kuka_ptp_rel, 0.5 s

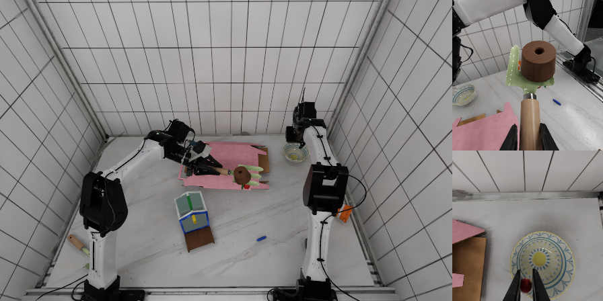R joints -5 135 127 -47 -2 -3, 598 -354 146, 59 -2 -81, -3 -100 0, 11. L joints -24 120 108 -55 73 74, 349 -26 249, -27 -93 -25, -95 30 -12, 23. Camera -130 -64 898, 66 1 -75, 0 -100 -1

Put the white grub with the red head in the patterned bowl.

R: PTP_REL {A1 -1.67, A2 1.47, A3 -2.03, A4 2.76, A5 0.27, A6 1.07}
R: GRIP(6.9)
L: GRIP(0.0)
